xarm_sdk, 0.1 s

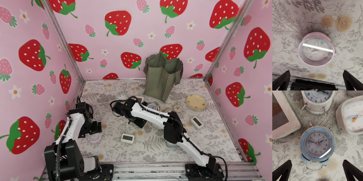R 290 56 84, 29 -28 -92, -65 -76 2, 95. L 192 347 91, 0 -1 -100, 26 -97 1, 95. Camera -135 56 886, 65 2 -76, 0 -100 -2
right.set_servo_cartesian([290.3, 56.3, 83.6, 178.6, -23.5, -40.3])
right.set_gripper_position(846)
left.set_servo_cartesian([192.3, 347.1, 90.9, 179.6, 0.3, 15.0])
left.set_gripper_position(847)

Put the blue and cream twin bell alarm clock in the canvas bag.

right.set_servo_cartesian([300.8, 46.7, 71.0, 178.9, -14.4, -41.8])
right.set_gripper_position(850)
left.set_gripper_position(850)
